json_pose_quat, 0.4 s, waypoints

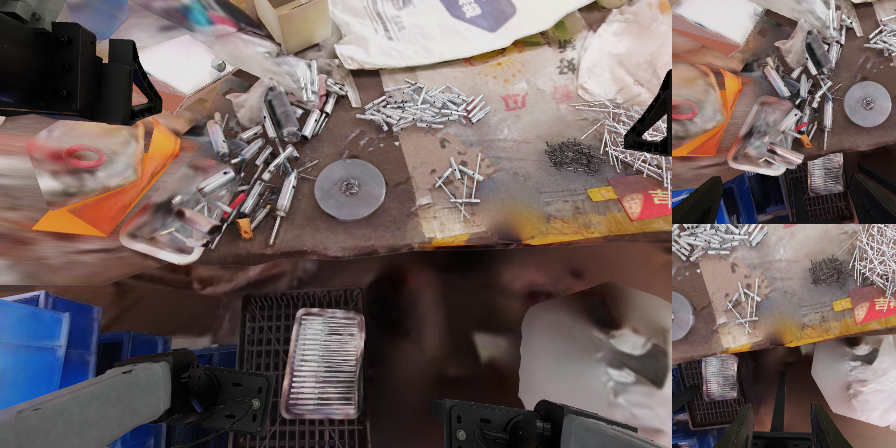R 287 -259 274, 35 3 -94, 2 -100 -3, 41. L 276 274 301, 48 0 -88, -1 -100 -1, 92. Camera 53 1 545, 40 10 -91, 12 -99 -6
{"right": {"position": [0.287, -0.259, 0.274], "rotation": [0.015, -0.984, -0.006, -0.178], "gripper": 0.041}, "left": {"position": [0.276, 0.274, 0.301], "rotation": [0.002, -0.969, 0.006, -0.246], "gripper": 0.092}}

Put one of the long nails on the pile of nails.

{"right": {"position": [0.394, -0.215, 0.174], "rotation": [0.004, -0.997, 0.043, -0.071], "gripper": 0.020}}
